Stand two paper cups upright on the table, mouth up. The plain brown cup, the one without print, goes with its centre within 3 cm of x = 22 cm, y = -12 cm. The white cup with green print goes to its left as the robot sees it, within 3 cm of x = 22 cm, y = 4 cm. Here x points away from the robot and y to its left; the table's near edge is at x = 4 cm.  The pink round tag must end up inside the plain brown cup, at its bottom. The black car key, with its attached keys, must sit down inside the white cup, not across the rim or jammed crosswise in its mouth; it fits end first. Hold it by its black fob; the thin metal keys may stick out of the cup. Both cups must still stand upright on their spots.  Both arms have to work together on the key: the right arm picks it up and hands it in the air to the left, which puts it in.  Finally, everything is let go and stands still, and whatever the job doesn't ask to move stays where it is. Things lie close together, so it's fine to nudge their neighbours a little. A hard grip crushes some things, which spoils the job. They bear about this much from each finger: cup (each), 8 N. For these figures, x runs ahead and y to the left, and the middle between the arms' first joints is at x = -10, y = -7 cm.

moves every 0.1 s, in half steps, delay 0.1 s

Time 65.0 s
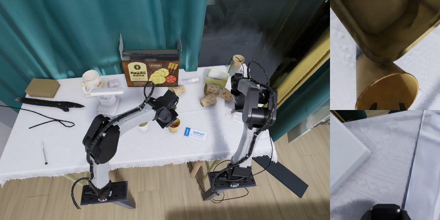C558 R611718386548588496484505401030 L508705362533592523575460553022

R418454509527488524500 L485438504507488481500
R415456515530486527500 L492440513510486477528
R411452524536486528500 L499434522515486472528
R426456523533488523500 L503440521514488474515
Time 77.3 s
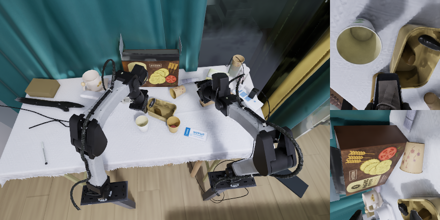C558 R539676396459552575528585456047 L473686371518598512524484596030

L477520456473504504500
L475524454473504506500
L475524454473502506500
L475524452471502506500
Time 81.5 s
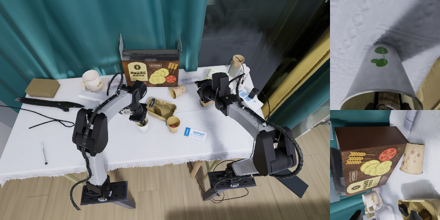C558 R539676397460552576528585456047 L469710366515599499525497597030

L494520489
L494516489
L494514489
L494514489496500501514
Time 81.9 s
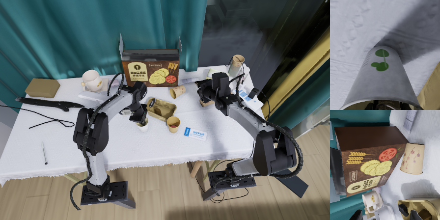C558 R539676397460552576528585456047 L469711366515599499525497597030

L495512491496500501507
L497508493
L498504498
L498504498
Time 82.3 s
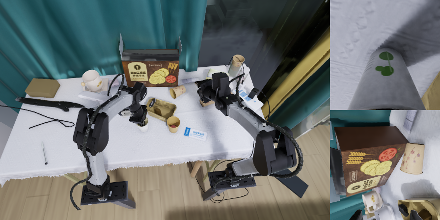C558 R539676397460552576528585456047 L468713365515599497525499597038

hold
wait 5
L490474474489500504500
L480448448478500509500
L483414455481500507500
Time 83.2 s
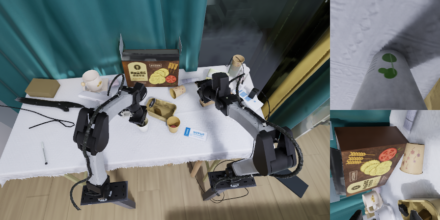C558 R539676397460552576528585456047 L467712362513599493525504597038

L491386470489500504500
L503376507507500497523
L510378528517500493523
L509412520517500495513
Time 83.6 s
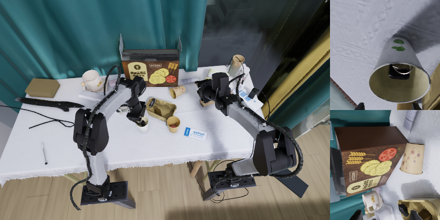C558 R539676397460552576528585456047 L467698364513599493525504597059

L503444507511500496500
L497470491
L499474492
L499474496
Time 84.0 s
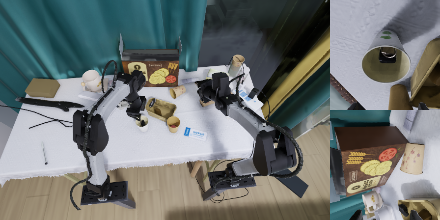C558 R539676397460552576528585456047 L468694365514599495525501597060

L499474496
L500474498
L500478498
L500488500
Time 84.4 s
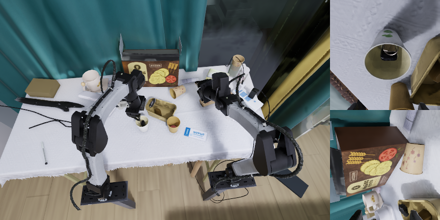C558 R539676397460552576528585456047 L468692364514599496525500597060

L502494502
L501498504
L501498504
L501500504
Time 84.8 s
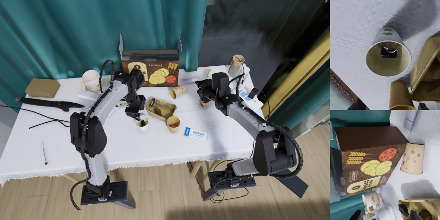C558 R539676397460552576528585456047 L468690364515599497525499597060

hold
hold
hold
hold
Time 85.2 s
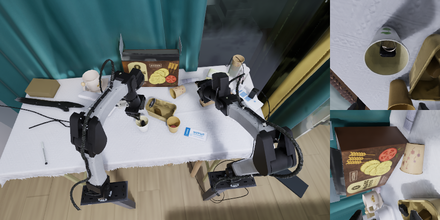C558 R539676397460552576528585456047 L468690364515599498525499597060

hold
hold
hold
hold
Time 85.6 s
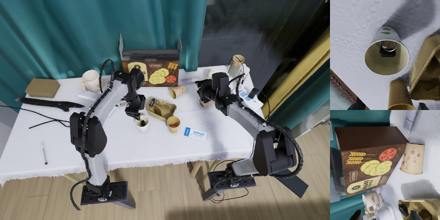C558 R539676397460552576528585456047 L468690364515599498525499597060

hold
hold
hold
hold
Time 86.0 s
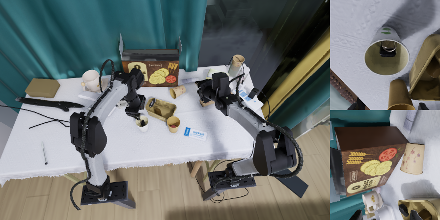C558 R539676397460552576528585456047 L468690364515599498525499597060

hold
hold
hold
hold
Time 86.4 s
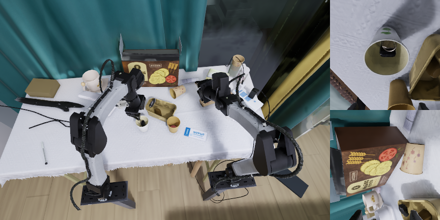C558 R539676397460552576528585456047 L468690364515599498525499597060

done
